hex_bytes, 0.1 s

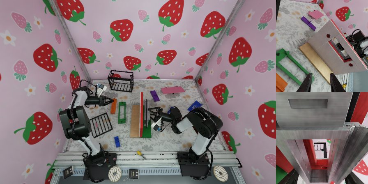R 83 731 393, -95 2 31, -1 -100 4, 72. L -189 668 455, 89 38 25, 45 -62 -65, 29. Camera 878, 0 78 62, 100 0 0

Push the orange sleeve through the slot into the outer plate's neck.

8008058038018037F7AA17F77477EE7FA830728B21
